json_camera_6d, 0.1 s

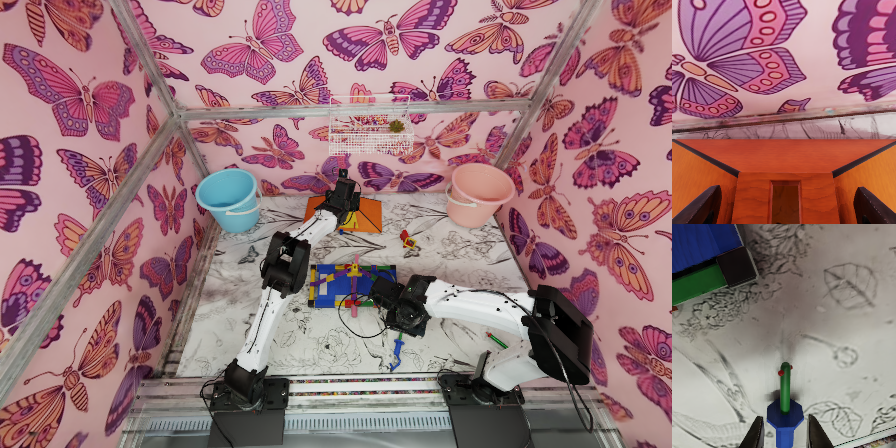R 193 292 794, 11 54 83, 94 22 -27, 23. L 29 -107 1062, 8 -36 93, 100 6 -6, 77. Camera 872, -2 -63 -78
{"right": {"position": [0.193, 0.292, 0.794], "rotation": [0.327, -0.810, 0.487, 0.939, 0.218, -0.267], "gripper": 0.023}, "left": {"position": [0.029, -0.107, 1.062], "rotation": [0.034, -0.932, -0.361, 0.996, 0.061, -0.064], "gripper": 0.077}}

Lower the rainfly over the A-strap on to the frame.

{"right": {"position": [0.191, 0.298, 0.785], "rotation": [0.367, -0.754, 0.545, 0.930, 0.275, -0.245], "gripper": 0.023}, "left": {"position": [0.029, -0.107, 1.062], "rotation": [0.034, -0.932, -0.360, 0.996, 0.061, -0.064], "gripper": 0.077}}
